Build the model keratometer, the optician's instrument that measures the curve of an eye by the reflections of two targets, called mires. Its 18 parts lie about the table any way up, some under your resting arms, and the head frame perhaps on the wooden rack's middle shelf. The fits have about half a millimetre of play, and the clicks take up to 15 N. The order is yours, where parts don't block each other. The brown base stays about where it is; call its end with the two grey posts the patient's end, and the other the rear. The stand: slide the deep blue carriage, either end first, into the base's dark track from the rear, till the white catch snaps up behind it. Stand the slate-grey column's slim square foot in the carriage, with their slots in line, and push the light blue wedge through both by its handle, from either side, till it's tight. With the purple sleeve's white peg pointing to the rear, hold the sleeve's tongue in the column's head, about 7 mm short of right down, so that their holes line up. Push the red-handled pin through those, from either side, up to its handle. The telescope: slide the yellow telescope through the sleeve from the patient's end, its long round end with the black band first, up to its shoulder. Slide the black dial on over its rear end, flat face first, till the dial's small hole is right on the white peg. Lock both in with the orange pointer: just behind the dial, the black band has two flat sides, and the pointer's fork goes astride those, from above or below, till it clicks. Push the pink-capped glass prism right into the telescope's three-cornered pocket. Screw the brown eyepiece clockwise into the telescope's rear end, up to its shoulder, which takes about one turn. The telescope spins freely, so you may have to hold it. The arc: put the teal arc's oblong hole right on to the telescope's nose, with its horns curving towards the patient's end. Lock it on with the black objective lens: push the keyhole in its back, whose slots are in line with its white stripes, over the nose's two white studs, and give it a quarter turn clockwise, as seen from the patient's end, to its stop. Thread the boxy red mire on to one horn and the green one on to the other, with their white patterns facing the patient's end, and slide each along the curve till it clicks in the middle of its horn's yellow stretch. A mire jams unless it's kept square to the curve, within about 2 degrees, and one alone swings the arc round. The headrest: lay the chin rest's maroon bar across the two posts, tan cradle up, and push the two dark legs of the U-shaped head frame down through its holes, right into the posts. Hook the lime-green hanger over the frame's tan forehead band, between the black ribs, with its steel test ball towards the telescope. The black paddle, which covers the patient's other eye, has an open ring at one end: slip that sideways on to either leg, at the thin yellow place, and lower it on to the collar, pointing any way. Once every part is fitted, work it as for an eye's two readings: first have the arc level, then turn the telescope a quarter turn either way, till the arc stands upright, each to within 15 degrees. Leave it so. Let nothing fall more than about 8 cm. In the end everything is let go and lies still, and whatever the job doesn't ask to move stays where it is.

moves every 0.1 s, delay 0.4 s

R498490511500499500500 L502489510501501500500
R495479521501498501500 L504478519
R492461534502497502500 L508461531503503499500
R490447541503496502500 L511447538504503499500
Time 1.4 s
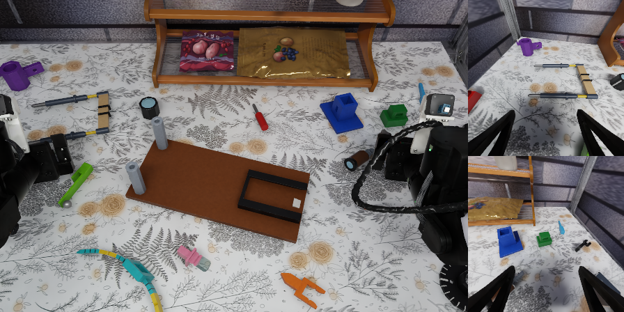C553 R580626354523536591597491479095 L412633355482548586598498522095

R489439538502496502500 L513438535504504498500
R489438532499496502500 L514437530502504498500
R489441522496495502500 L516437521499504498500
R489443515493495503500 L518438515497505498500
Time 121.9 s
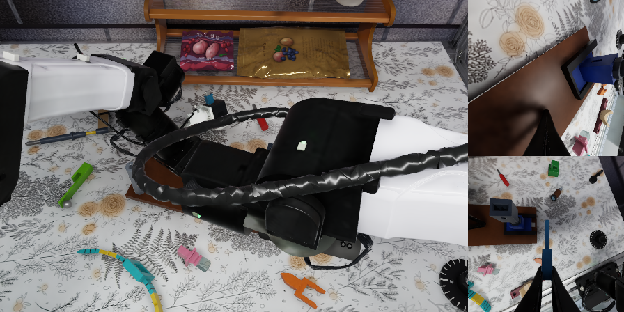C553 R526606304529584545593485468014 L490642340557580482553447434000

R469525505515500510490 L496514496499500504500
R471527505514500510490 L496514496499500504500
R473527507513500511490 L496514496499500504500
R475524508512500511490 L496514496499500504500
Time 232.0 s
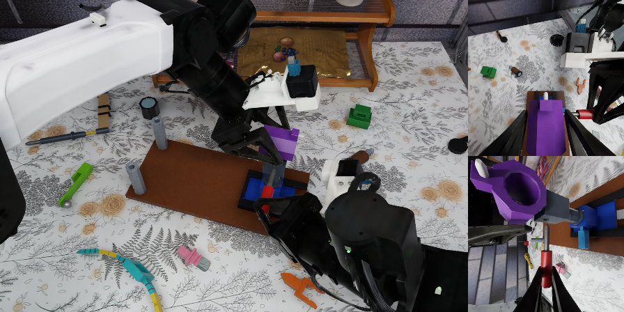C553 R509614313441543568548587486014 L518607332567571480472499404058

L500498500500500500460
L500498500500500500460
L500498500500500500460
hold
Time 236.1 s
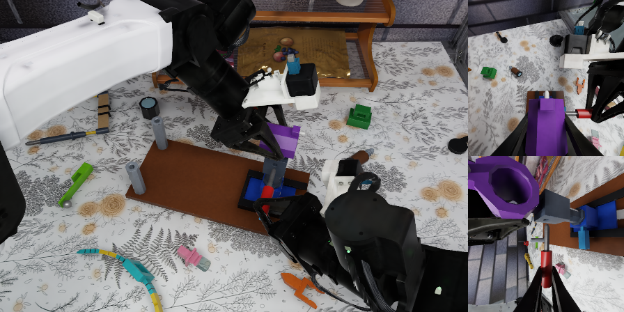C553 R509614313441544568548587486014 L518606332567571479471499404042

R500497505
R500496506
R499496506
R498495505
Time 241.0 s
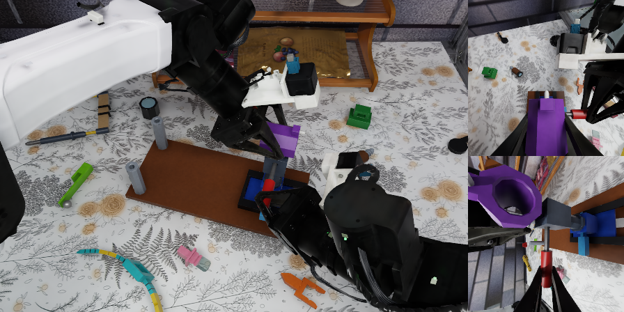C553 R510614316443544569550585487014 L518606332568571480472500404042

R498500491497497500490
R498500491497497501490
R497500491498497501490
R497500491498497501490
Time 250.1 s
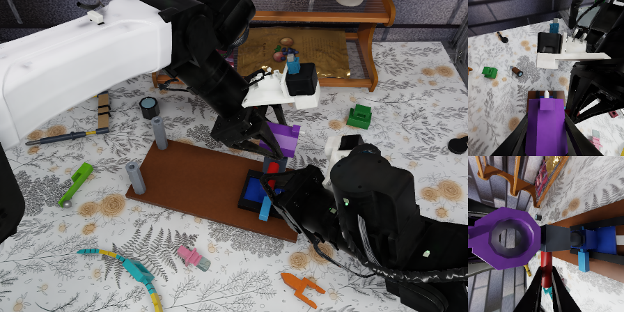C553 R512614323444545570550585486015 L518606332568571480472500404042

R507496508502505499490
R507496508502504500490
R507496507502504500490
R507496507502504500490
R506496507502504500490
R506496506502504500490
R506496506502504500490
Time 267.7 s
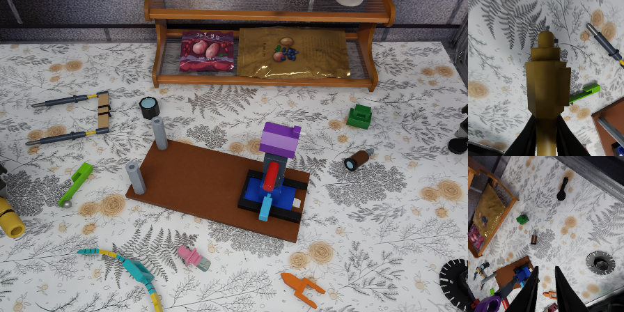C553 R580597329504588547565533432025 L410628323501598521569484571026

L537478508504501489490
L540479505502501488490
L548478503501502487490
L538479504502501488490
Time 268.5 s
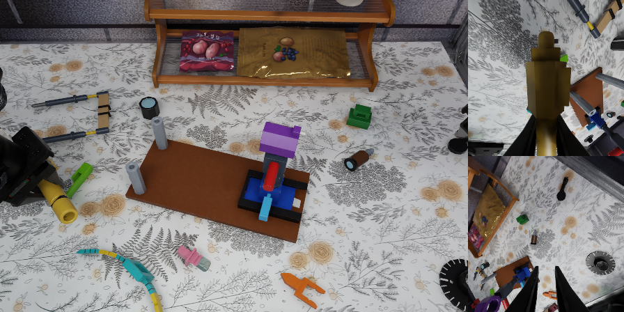C553 R580597329504588547565533432025 L433624325522595520568470567026

L535478495498501488490
L538477491496501488490
L534477493497501490490
L524481496499501492490
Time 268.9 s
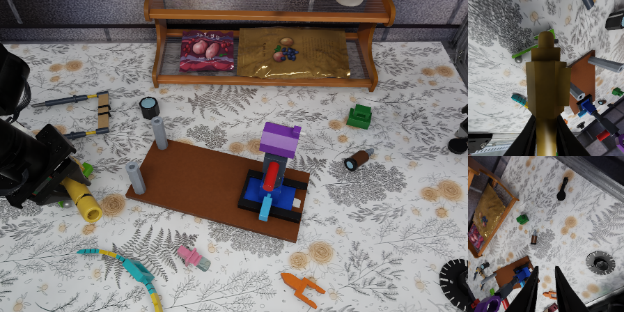C553 R580597329504588547565533432025 L444621324533593516566465566026

L512486500500499495490
R487494504502497501516 L507488501501499497490
R474488509503495503516 L506488502502500497490
R474487509503495503509 L506488503502500497490
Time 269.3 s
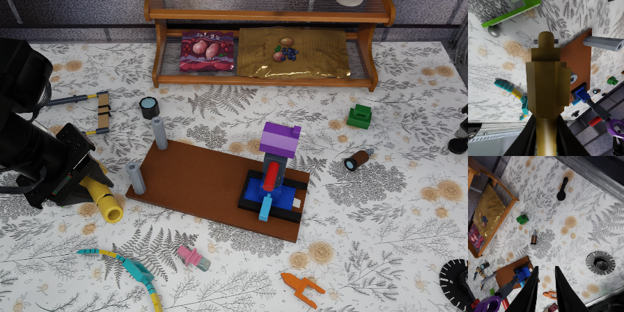C553 R580597329504588547565533432025 L453618321540591512565463567026

R471484508503495504500 L506488503503500497490
R469484504503495505500 L505489503503500498490
R465482503503494505500 L503492502
R472487500501495504500 L502494501
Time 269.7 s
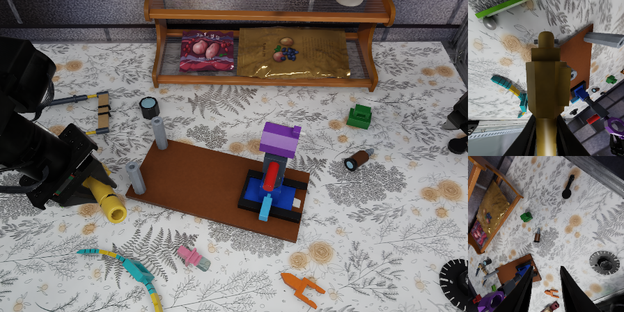C553 R575595331500587548568535436041 L454617320542590510563463568026

R477491498500496504500 L502495500
R480495497499497504500 L501496500
R480495496499497504500 L500497500
R481495497499497504500
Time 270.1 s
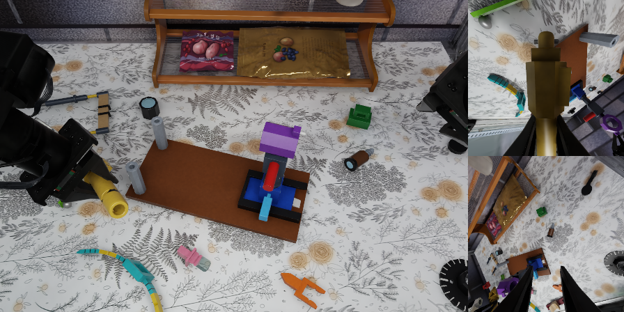C553 R565589333493585553571541443041 L455616321543589511562461568026

R485496497499497503500
R487497497499498503500
R489498496499498502500
R489498497499498502500
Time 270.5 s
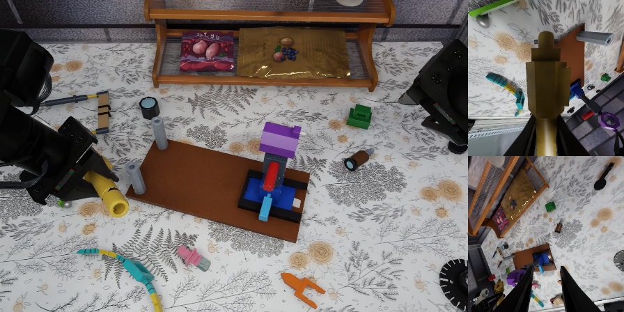C553 R558587333488584554572544447041 L455615321544589513562460567026

R490498497499498502500
R490498498499498502500
R493498498
R495499498
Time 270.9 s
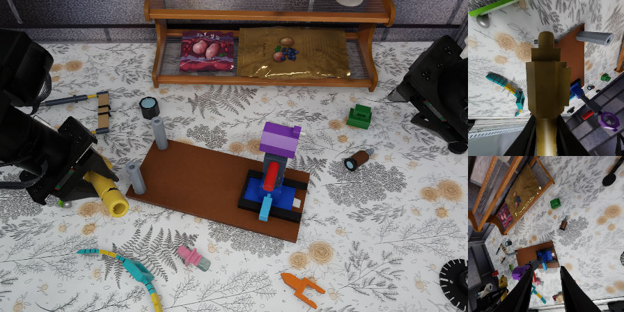C553 R555585333486583554572546449041 L455614321544589513562460567026

R497500497
R498501497
R498501497
R498501497
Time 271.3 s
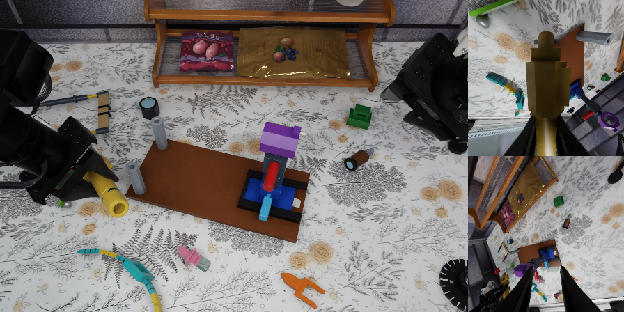C553 R552584333484583554573547450041 L455614321544589513562460567026

R498501497
R499500498
hold
hold
R485497499501497503500
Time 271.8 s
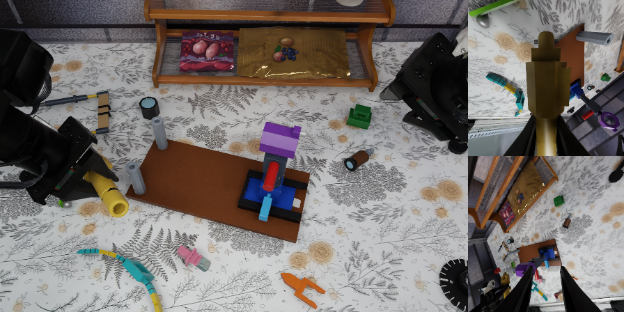C553 R552584333483583554572547450041 L455614321544589513562460567026

R470495498502494505500
R458492498503491507500
R468492501504494506500
R468493503504495506500
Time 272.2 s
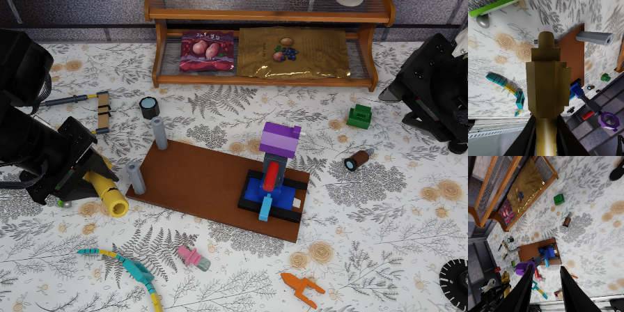C553 R551584332482583553573547450041 L455614321544589513562460567026

R465494502505494507500
R457494501505493508500
R467495503505495507500
R467498502504495507500
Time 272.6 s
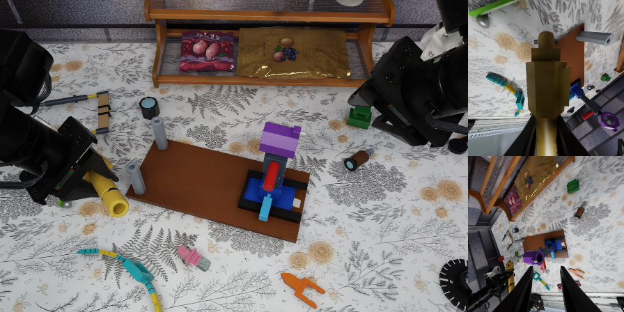C553 R540584330473582551575551457041 L455614321544589513562460567026

R464501500503495508500
R457504497503493508500
R466506498502494507500
R468508497502495507500
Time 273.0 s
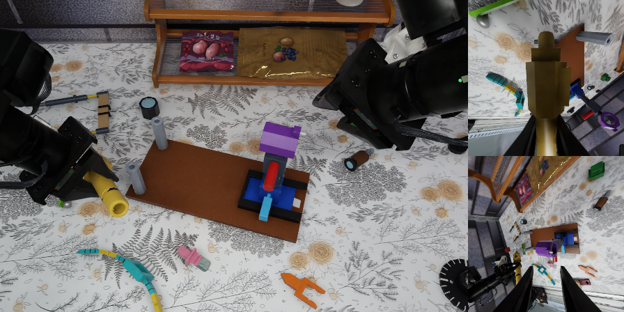C553 R529582328465579550575556465041 L455614321544589513562460567026

R465508496502495507500
R458509492502493508500
R467507495502495507500
R469509495502496507500
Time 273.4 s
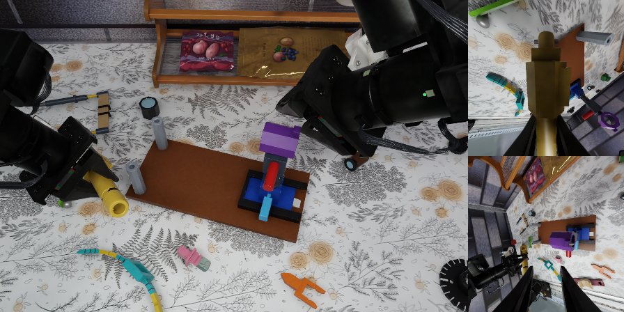C553 R518582326456575549574562472041 L455614321544589513562460567026

R467508492502495508500
R461510489502494508500
R457513486502492509500
R458513486501493509500
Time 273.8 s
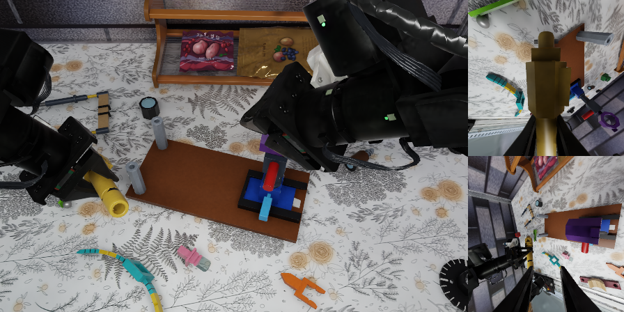C553 R506584322447572545571567478041 L455614321544589513562460567026

R464510488501494509500
R464509487501494509500
R463510485501494510500
R464512485501494509500
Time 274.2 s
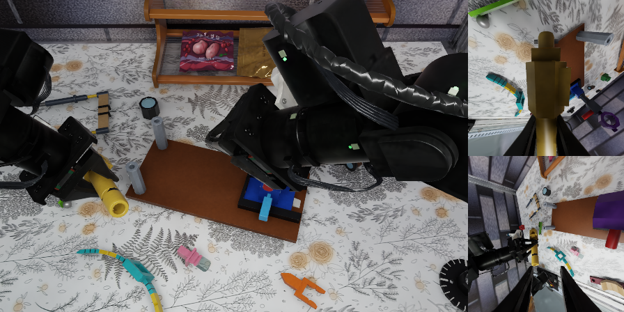C553 R495587317439568541569571483041 L455614321544589513562460567026

R466513487501495508500
R472511492501496507500
R476509495501497506500
R481509498501498505500
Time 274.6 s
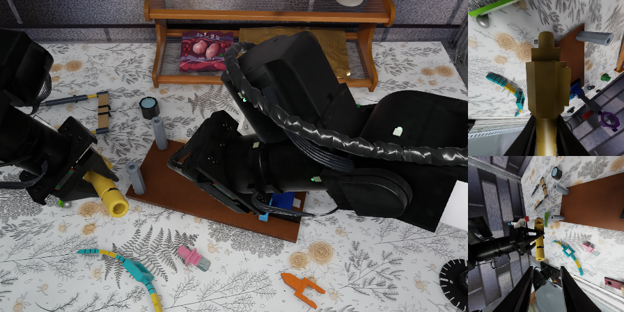C553 R484591311432564535565575488041 L455614321544589513562460567026

R484509500501499504500
R487510502501500503500
R489511503
R492509503
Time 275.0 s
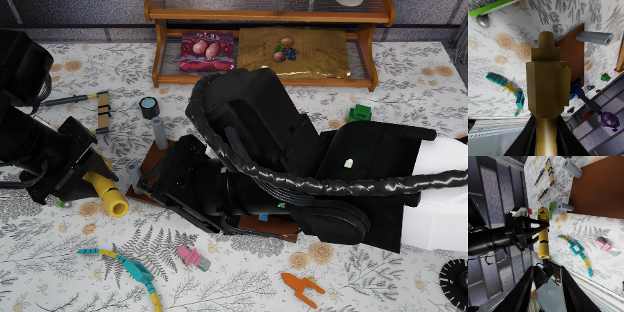C553 R477594307427561531562578491041 L455614321544589513562460567026

R493508503
R494508504
R494508504
R493508505
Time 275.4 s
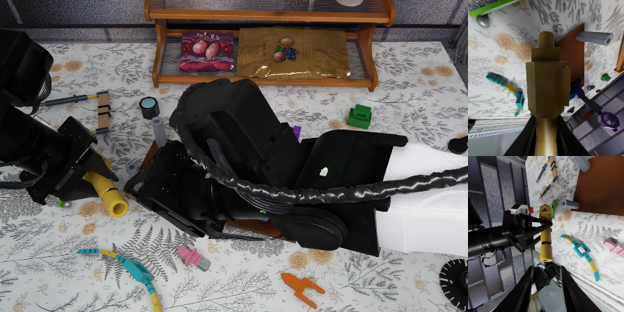C553 R472596307426560530560579491041 L455614321544589513562460567026

R493508505
R493506505
R495503504502500502500
R496500503502500502500
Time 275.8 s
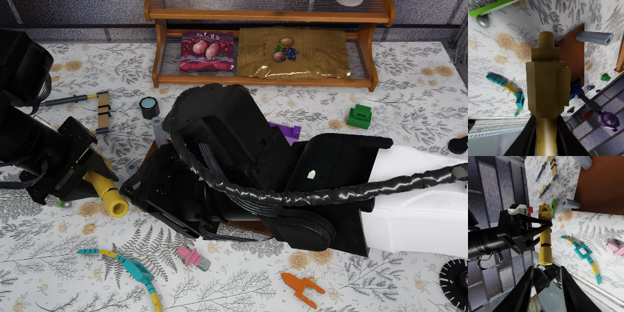C553 R470598308426560530560579491041 L455614321544589513562460567026

R497499503502500502500
R497500502
R497500502
R498501502
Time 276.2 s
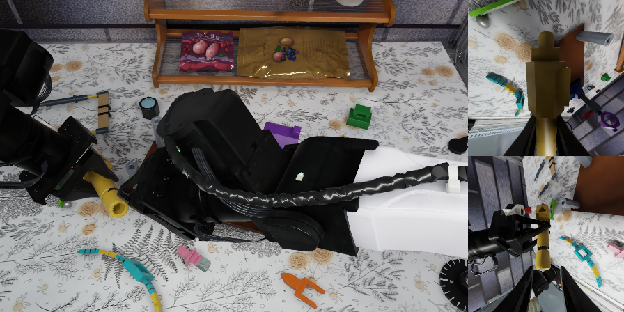C553 R469600308426560530561579491041 L455614321544589513562460567026

R499503502
R500504501
R502504500
R502504500
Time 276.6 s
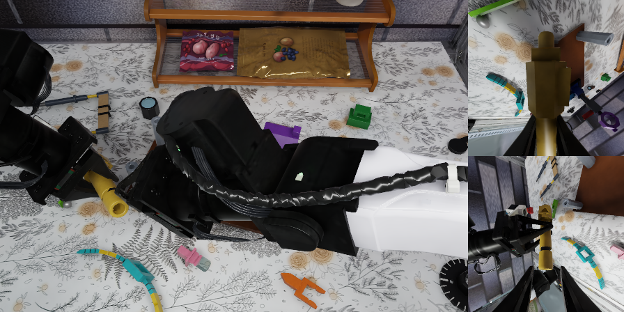C553 R469599308425559530559580492041 L455614321544589513562460567026

R502502500
hold
hold
hold
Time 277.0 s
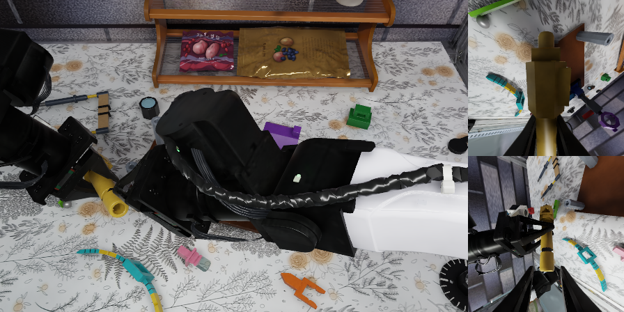C553 R468599309424558531559581492041 L455614321544589513562460567026

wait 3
R492505504502500499500
R485508506504499498500
R483508507504498498500
R481502507504498500500
R482498506503499501500 L502499500
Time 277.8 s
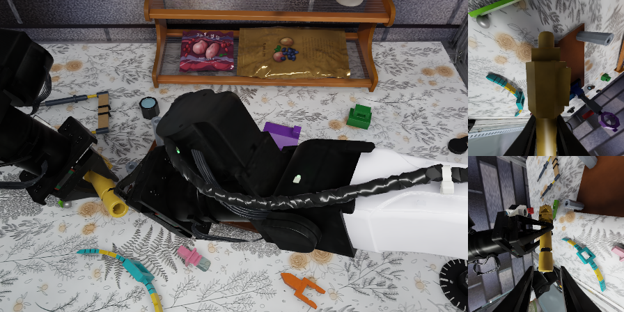C553 R468600309425558531559580492041 L455614321544589513562460567026

R483499505 L502498500
R484499504 L502498501
R487498504 L502498501
R488499504 L503498501
